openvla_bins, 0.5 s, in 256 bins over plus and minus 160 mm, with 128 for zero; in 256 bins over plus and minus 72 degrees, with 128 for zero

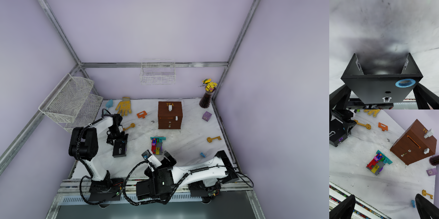R -29 258 628, -14 -19 97, 76 -65 -2, 95. L -334 252 898, 3 80 59, 99 -9 7, 95. Camera 904, 0 -63 -78

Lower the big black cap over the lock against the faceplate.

128 128 128 128 128 128 254 128 127 128 128 128 128 206
